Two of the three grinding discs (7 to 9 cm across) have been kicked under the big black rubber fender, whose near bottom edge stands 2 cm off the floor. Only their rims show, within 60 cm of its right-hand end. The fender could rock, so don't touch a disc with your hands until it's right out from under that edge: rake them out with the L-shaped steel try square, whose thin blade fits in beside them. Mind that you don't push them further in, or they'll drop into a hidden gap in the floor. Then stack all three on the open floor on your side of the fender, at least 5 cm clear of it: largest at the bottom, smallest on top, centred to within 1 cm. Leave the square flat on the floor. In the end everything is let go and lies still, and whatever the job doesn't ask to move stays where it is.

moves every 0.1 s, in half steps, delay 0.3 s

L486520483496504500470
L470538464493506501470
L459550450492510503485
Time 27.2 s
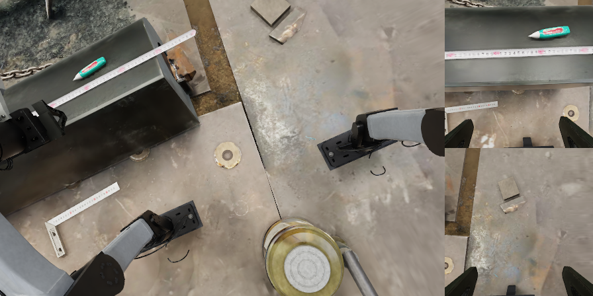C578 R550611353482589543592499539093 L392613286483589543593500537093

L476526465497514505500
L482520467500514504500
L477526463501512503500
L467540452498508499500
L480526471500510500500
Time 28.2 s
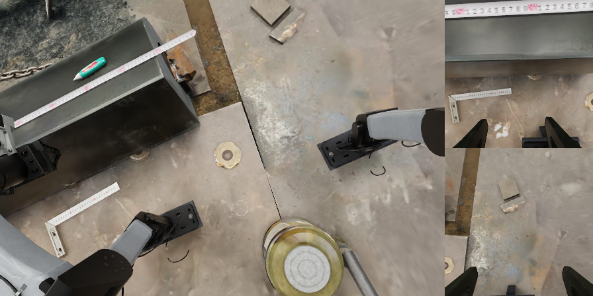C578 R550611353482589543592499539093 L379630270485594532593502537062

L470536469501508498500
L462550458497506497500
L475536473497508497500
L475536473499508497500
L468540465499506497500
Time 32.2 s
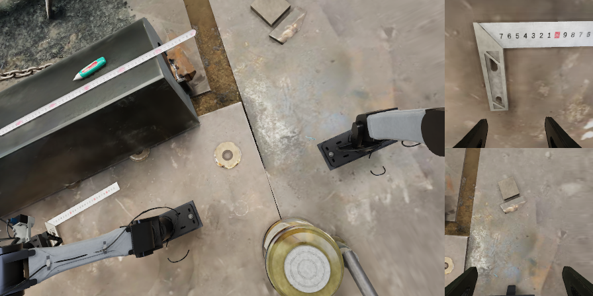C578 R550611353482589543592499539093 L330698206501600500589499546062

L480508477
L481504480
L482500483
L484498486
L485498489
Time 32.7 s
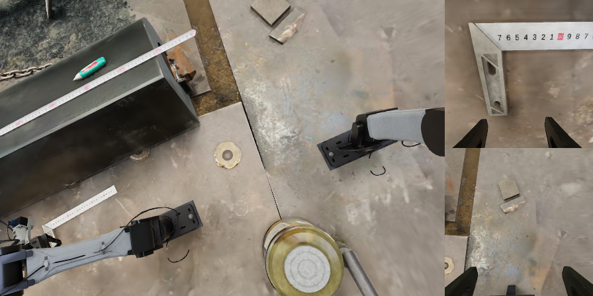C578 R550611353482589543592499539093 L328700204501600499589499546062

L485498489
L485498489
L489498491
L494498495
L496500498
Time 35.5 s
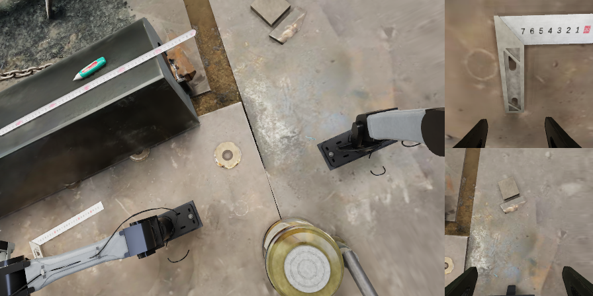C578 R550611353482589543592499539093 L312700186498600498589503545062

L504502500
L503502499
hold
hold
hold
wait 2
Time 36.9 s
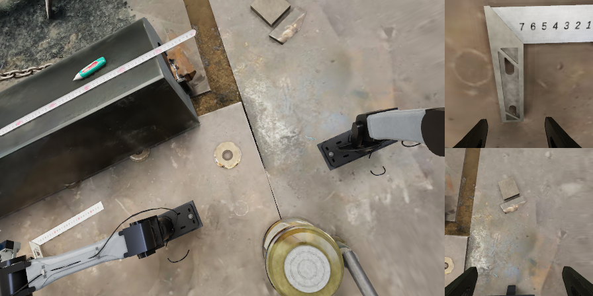C578 R550611353482589543592499539093 L313706186501600498589500545062

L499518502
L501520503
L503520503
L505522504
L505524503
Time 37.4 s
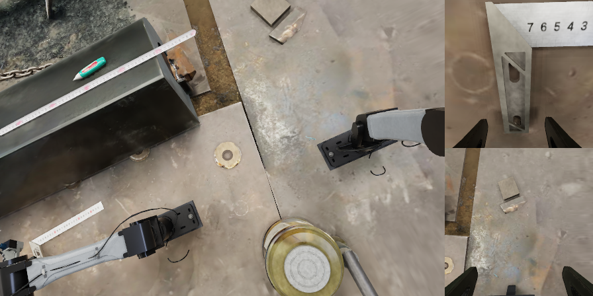C578 R550611353482589543592499539093 L311709185499600497589502545062

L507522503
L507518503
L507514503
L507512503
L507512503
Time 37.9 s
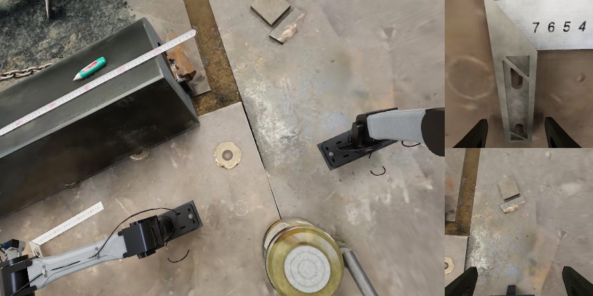C578 R550611353482589543592499539093 L311711185499600497589502545062

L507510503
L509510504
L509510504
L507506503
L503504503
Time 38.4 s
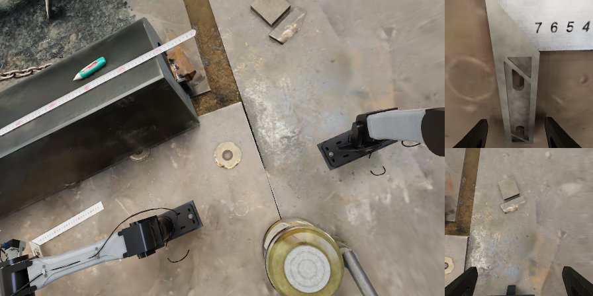C578 R550611353482589543592499539093 L311712185499600497589502545062

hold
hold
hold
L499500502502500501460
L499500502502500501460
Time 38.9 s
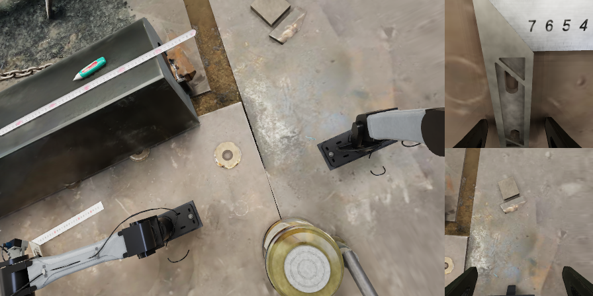C578 R550611353482589543592499539093 L312713185500600498589501546062

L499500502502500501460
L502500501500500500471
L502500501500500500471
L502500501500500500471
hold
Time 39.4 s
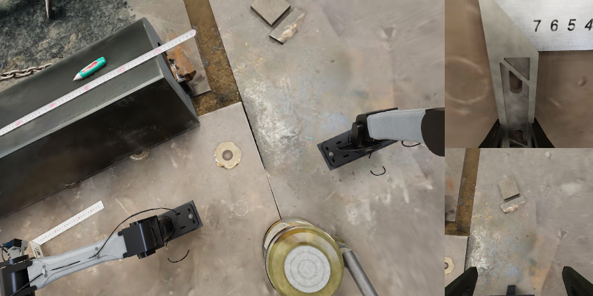C578 R550611353482589543592499539093 L311713185500600498589502546030

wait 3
L507488510
L511478518499496502490
L531472538498494504490
L546466552498490504490
L538464552498492504490
L535464558498492504490
L534462560498492508490
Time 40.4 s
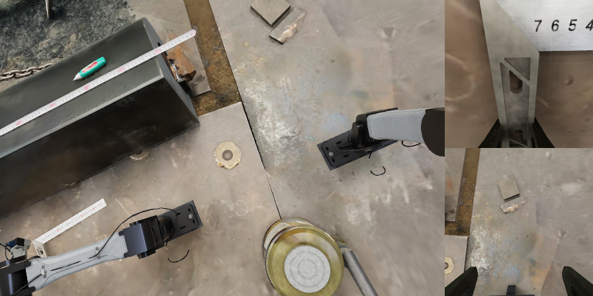C578 R550611353482589543592499539093 L316713187499600497587502549030

L537462559498492508490
L531466556499492506490
L522468548498494508490
L515470540498494510490
L510472535498496510490
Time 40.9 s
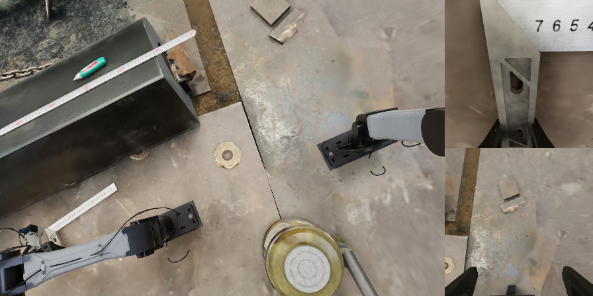C578 R550611353482589543592499539093 L329713200502600497585500553030

L506472531498498508490
L504474526499498506490
L495474520499500506490
L494476517498502508490
L493480519498504508490
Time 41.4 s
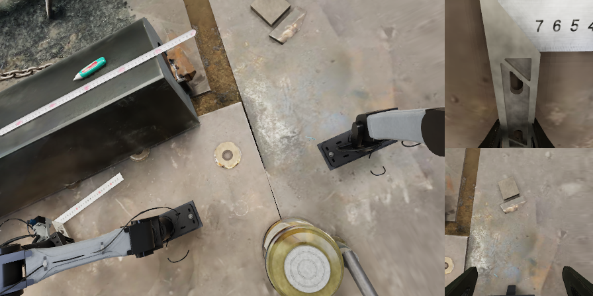C578 R550611353482589543592499539093 L334713205501600496583501556030

L497484521499504506490
L497486521499504506490
L495488520499504506490
L494488517499504506490
L493488515498504504490
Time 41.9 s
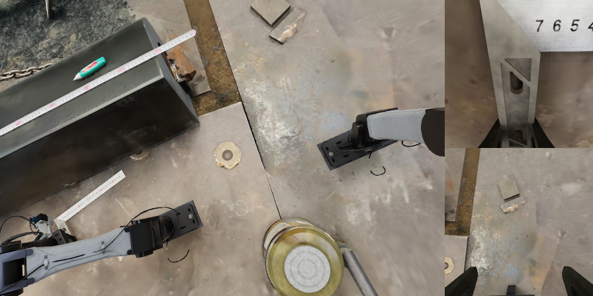C578 R550611353482589543592499539093 L336713207500600496583502556030

L492488512498504504490
L491488511498504504490
L492488512498504504490
L491488511498504504490
L491488509
L490488507
L491488505
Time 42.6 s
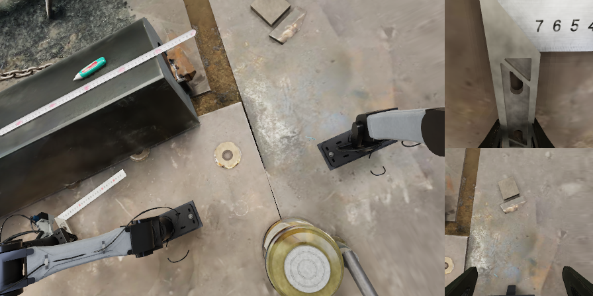C578 R550611353482589543592499539093 L336713208499600497583502556030

L492488503
L492490503
L491490500
L493490497
L492490494
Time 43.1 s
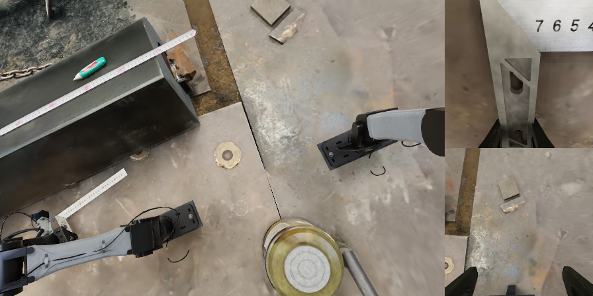C578 R550611353482589543592499539093 L336713209499600497584502555030

L492490494
L503490499497482505507
L513490506497464505500
L533494515497452505500
L545498521499446502500
L557502524500446500500
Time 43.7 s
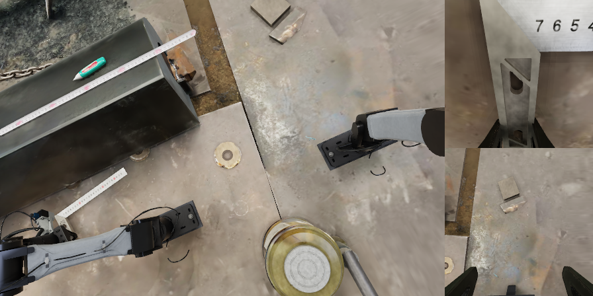C578 R550611353482589543592499539093 L337712210497600496581505559030

L559502525500446500500
L559502525500452500500
L558504527500458500500
L560504528500468500500
L564506529498476499500
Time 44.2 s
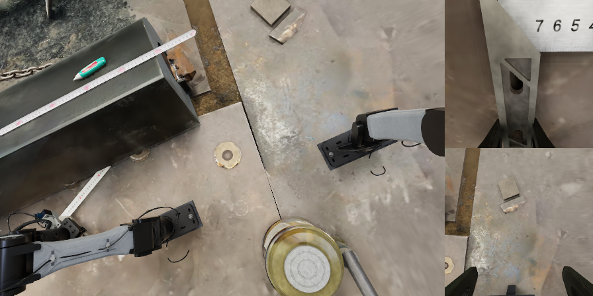C578 R550611353483589543592499539093 L347712215498600494560506580031

L558504527498488499500
L552504526496498498500
L544504524496502498500
L540504527498506499500
L536504527499508497500
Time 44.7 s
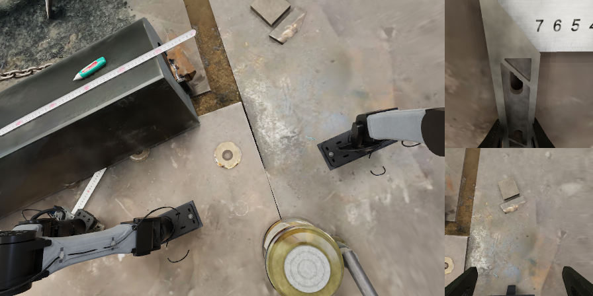C578 R550611353483589543592499539093 L358712221497600494550507587031

L533504528497508497500
L531506528496512498500
L535506525498514499500
L531506514497524497500
L526508505496532494500
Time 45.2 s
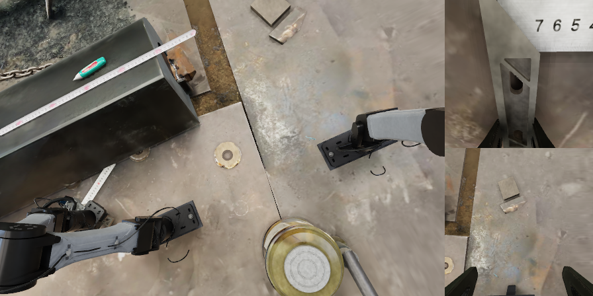C578 R550611353483589543592499539093 L366712229496600493555508583031

L513506500495540496500
L512506499495546496500
L510506498495548496500
L508506497495548496500
L508506497495548497500
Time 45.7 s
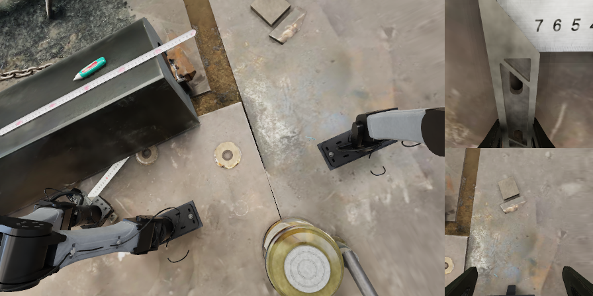C578 R550611353483589543592499539093 L369712231495600493567508573031

L509506495495548497500
L511504496495548496500
L511506496495548496500
L509506495495542496500
L511506494495536496500
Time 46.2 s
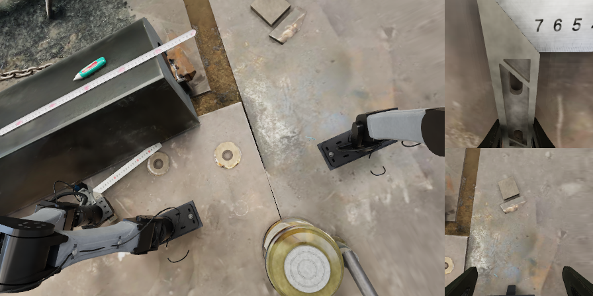C578 R550611353483589543592499539093 L370712231492600494582510556031

L510502492496526494500
L509500489497518492500
L492490474497506492500
L472480461499498493500
L443476443500486500500
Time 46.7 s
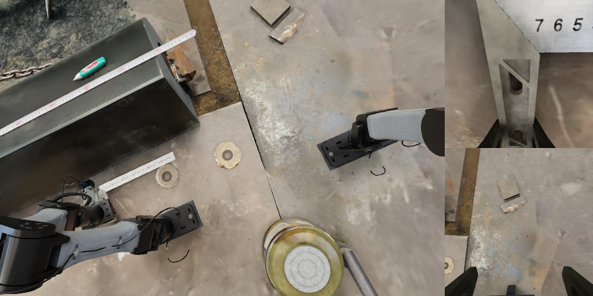C578 R550611353483589543592499539093 L371711231491599494592511537031

L424478436500480504500
L429486430499476502500
L453498445499482497500
L460506444501480494500
L460508438502478492500
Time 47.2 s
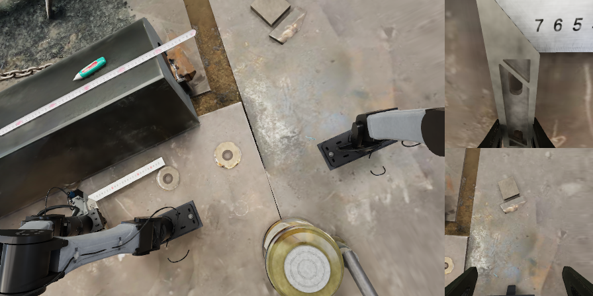C578 R550611353483589543592499539093 L362706221492599492588511547031

L447506427503472495500
L456506442502478496500
L458508443502478496500
L458512439503474495500
L450512426503470495500
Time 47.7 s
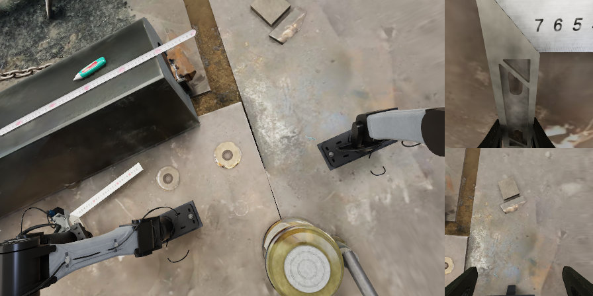C578 R550611353483589543592499539093 L353705209493599490580511559031

L460512440502474496500
L459512441502474496500
L459516437503472495500
L451518425503468495500
L461518436502474496500
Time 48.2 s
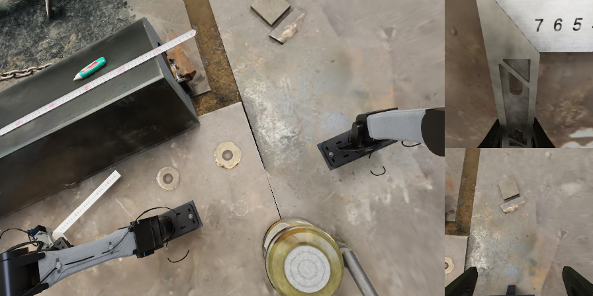C578 R550611353483589543592499539093 L344703199496599490570510571031

L460520438502472496500
L459522435503472495500
L452526423503468495500
L466524436502472496500
L465526438501474498500
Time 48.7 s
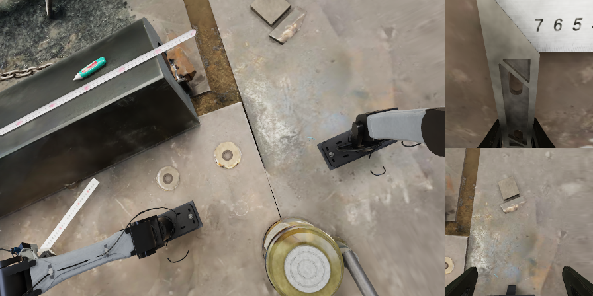C578 R550611353483589543592499539093 L334704187499599490558509581031

L464530439503474497500
L459534437503474499500
L467534438503476499500
L480530453502482496500
L482532463501486498500
